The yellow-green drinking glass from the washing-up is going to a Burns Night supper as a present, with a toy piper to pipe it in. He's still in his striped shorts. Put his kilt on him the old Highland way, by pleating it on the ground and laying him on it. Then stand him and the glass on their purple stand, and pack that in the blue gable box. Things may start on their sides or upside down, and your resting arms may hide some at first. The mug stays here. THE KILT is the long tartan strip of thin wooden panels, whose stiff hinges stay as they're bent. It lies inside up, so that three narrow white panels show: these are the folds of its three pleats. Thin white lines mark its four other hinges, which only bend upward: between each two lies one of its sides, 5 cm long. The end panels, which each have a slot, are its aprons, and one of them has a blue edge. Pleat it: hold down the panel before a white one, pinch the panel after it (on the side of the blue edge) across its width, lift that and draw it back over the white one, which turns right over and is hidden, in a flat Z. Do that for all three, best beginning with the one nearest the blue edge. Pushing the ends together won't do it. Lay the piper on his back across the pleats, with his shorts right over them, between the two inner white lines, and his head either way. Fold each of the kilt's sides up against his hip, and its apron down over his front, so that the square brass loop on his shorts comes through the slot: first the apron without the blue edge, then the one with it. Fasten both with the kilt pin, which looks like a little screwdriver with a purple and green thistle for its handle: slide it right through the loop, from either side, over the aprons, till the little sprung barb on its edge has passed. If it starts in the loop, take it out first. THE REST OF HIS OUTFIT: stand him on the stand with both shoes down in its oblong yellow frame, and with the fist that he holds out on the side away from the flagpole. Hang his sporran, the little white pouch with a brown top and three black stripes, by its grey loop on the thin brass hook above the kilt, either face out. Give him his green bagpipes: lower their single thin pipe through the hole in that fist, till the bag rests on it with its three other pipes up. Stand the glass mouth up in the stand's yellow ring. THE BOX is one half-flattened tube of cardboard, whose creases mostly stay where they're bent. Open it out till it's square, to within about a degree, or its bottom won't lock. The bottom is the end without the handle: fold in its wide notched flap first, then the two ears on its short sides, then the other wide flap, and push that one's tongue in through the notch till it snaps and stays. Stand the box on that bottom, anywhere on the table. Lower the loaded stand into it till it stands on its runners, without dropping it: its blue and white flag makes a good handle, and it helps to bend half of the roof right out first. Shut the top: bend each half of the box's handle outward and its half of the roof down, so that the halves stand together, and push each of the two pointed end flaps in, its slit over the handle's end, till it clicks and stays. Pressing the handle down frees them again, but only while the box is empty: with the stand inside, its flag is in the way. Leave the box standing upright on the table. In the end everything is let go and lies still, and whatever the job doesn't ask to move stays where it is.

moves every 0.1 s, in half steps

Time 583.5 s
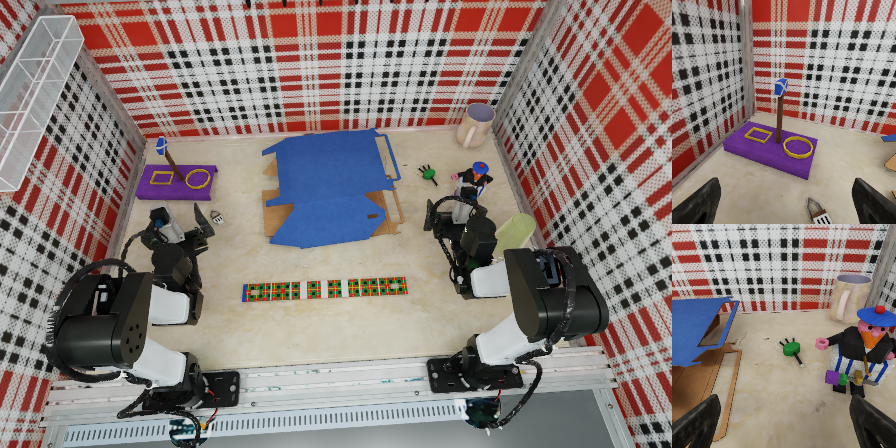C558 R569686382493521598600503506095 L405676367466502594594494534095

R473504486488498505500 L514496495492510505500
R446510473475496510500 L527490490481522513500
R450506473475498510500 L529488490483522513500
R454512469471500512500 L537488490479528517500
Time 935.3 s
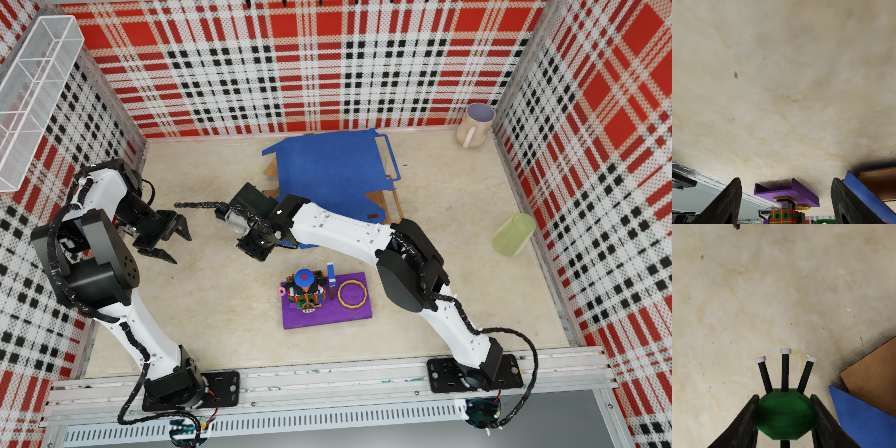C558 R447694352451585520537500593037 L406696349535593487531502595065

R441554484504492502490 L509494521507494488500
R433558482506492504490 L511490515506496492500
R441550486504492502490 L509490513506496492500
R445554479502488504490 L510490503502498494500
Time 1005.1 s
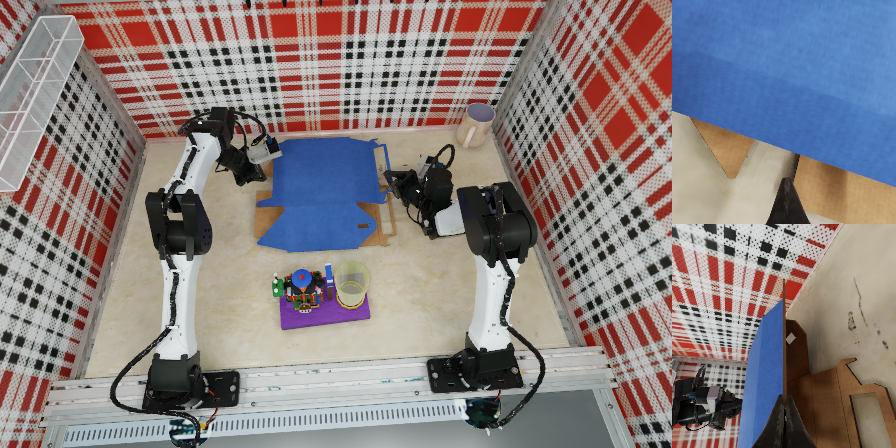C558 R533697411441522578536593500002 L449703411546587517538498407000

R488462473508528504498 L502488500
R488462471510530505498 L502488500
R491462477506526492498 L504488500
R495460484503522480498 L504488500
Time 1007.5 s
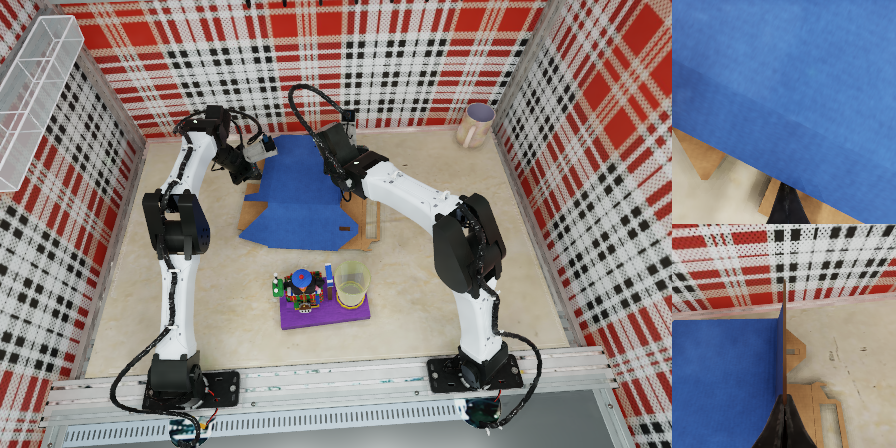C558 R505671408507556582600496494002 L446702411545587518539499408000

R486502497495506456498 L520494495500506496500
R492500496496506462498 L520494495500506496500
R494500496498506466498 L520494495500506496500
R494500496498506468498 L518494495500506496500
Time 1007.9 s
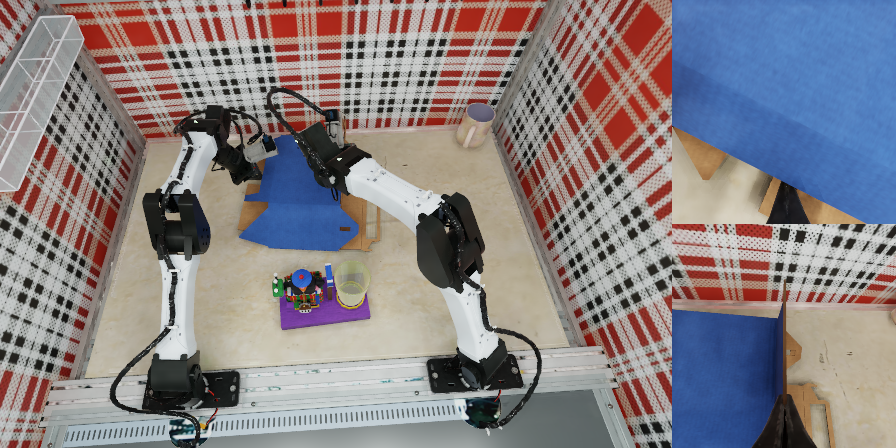C558 R502671408516556582598481494002 L446702411545587518539499408000

R492502496498504470498 L518494495500506496500
R492500496498504472498 L516494497500506496500
R496500496499504478498 L516494497500506496500
R498498496501504484498 L516494497500506496500
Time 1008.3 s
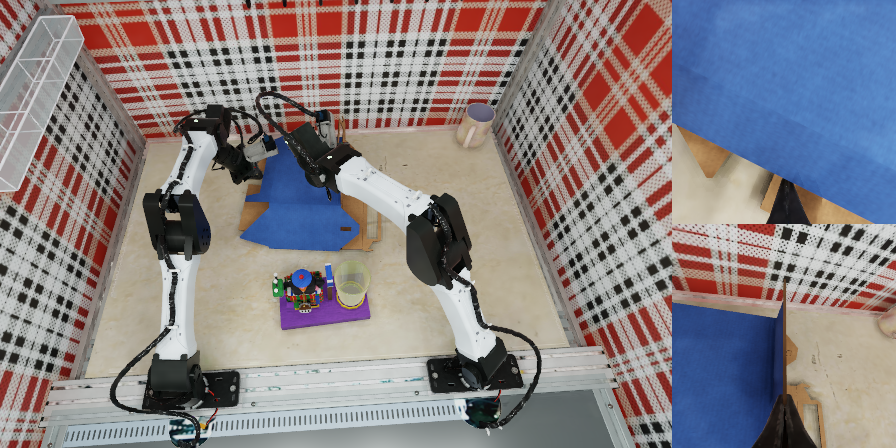C558 R501671408522555581595471494002 L446701411545587518539499408000

R500500496500504494498 L516500497500504496500
R500500498500504500498 L514502497500504496500
L514502497500504496500
L514502497
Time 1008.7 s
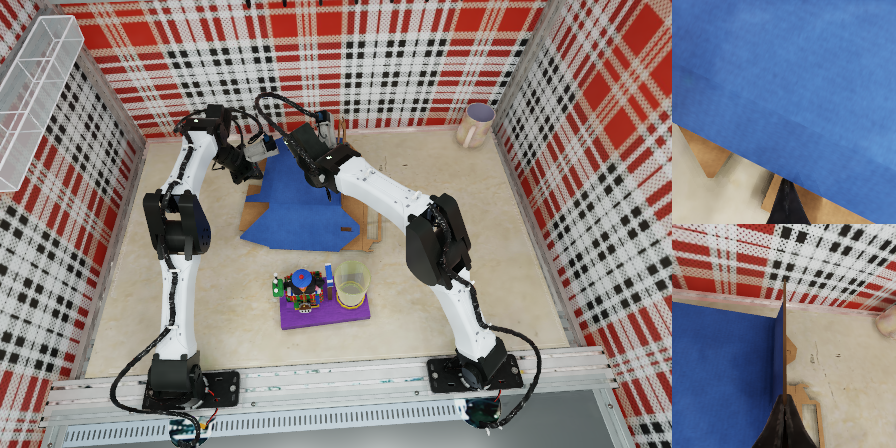C558 R501671408522555581595470494002 L447702411545587518539499408000

L514502499
L514500499
L512500499
L512500499
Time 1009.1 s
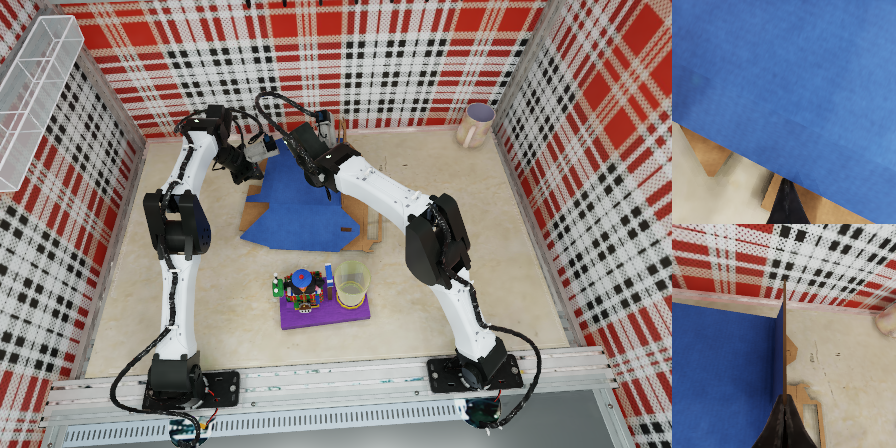C558 R501671408523555580595470494002 L447702411546587518538499408000

L512500499
L512500499
L512500499
L512500499
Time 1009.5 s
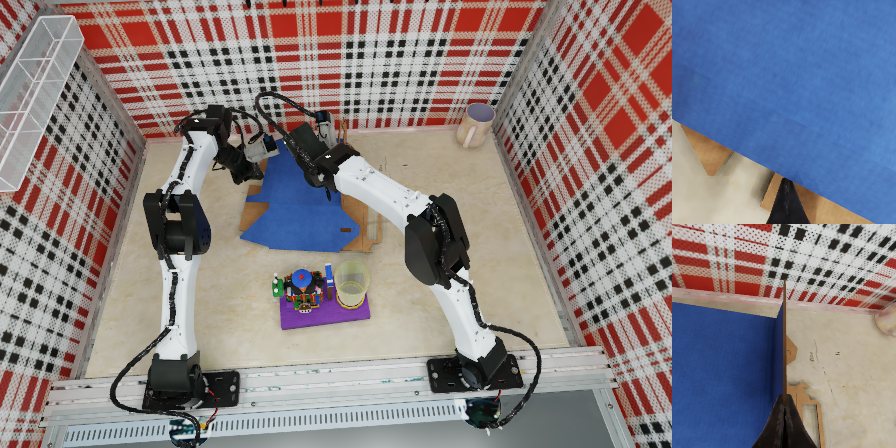C558 R501671408523555580595470493002 L447702411546587518538499408000

R498496502 L512500499
R498496502 L510500499
R498498502 L510500499
R498498502 L510500499
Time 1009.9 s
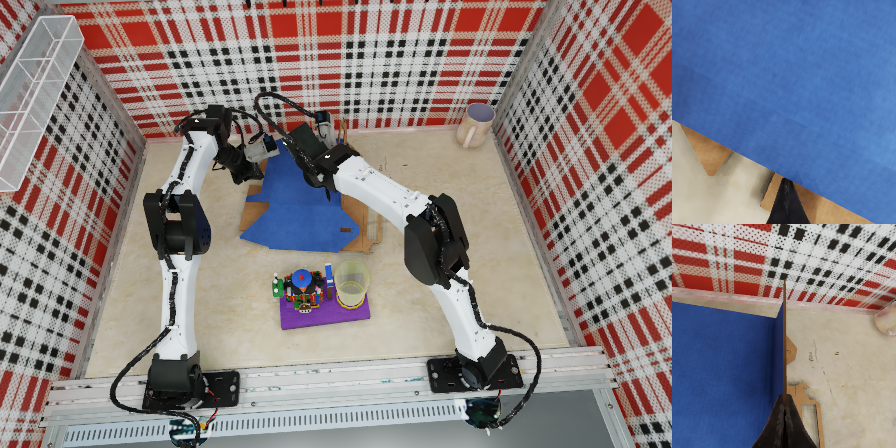C558 R501671407524555580595469493002 L447702411546587518538499408000

R498498502 L510500499
R498498502502500500532 L510500499
R498498502502500500532 L510500499
R498498502502498500522 L508502499
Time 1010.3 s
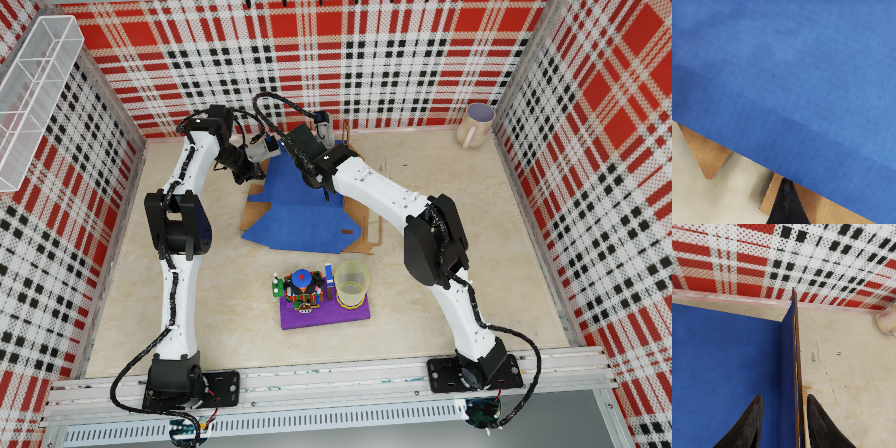C558 R500671407523555581595470493033 L449701411547587518537499407000

R506498504
R510500505 L496502500
R512502505 L496502500
R519482483498502494500 L492492501505488490500
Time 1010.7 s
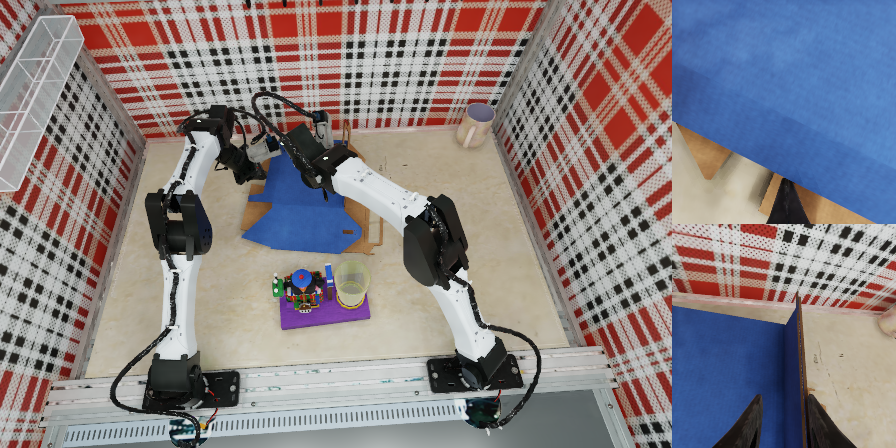C558 R499670407522554581596471493033 L449702411548586517537498407000

R526462462499504492500 L488482503509476481500
R527460460499504492500 L486474507511474481500
R537454456488496493500 L482444531523468477500
R551448457480488497500 L475432543528462474500
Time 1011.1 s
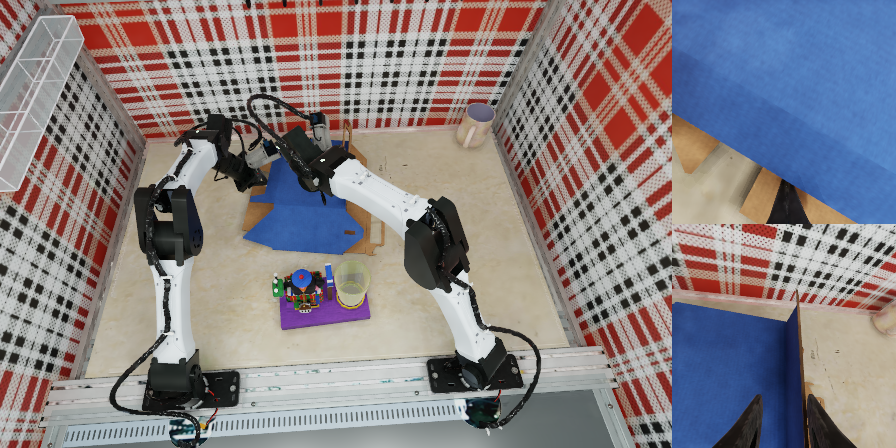C558 R499668403522554581595470494033 L450702407553582522545495411000

R571456458468480500500 L470436534526456470500
R581468461460472502500 L468436536526454470500
R586482463452466503500 L481436543528456470500
R581494461448462503500 L495434548528460472500
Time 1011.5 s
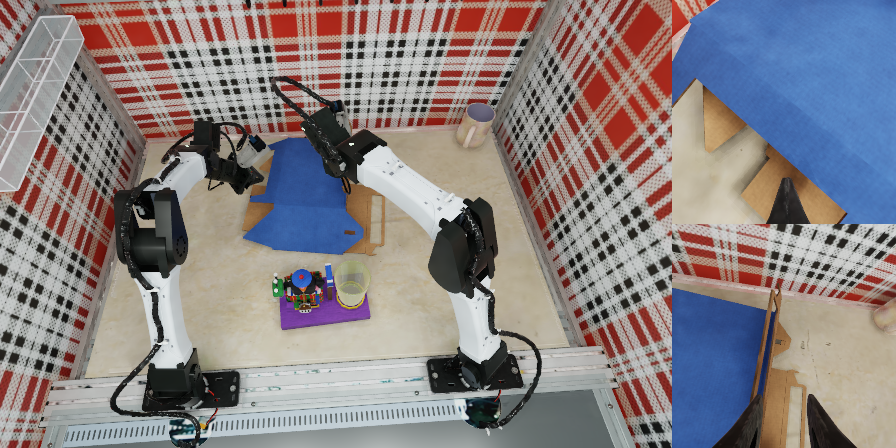C558 R509661401514566574596474505033 L449697407558572538560494420000

R565496456450456505500 L508446567521468485500
R555492451449454507500 L515456581512474497500
R546506443451452511500 L531462588510482503500
R540518438451452515500 L541482587504484504500
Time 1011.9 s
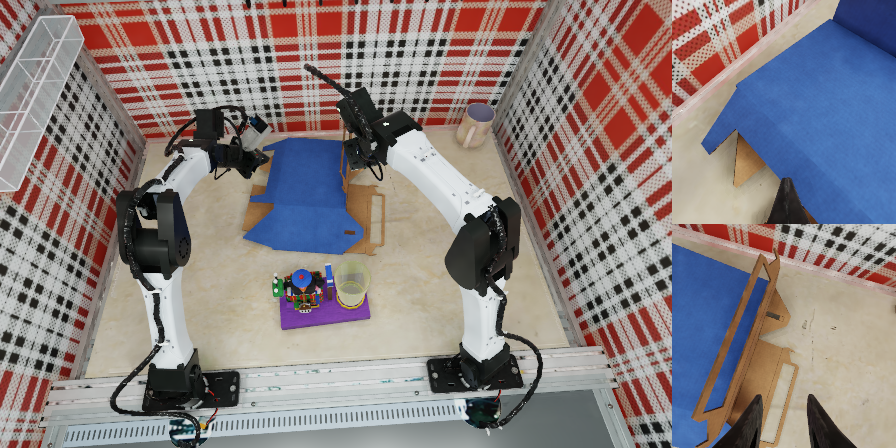C558 R519662398500581559595482525033 L455686418559564550565499424000

R521516445462452526500 L540514571494486506500
R507516454472450534500 L534530564488484505500
R495524454476452539500 L511532547490484505500
R489522457479452543500 L490528527492484505500
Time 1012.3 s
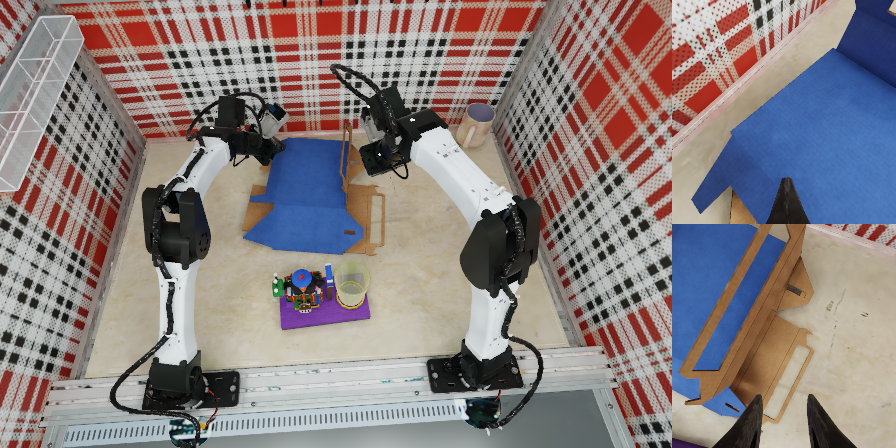C558 R522668394481588543591500541033 L464686425559564549565498424000

R485530459479452545485 L471516514496488506500
R482536461477454547485 L463502518502490504500
R483532459477454547492 L467500518502492504500
R483528457479454549500 L467500520504490504500
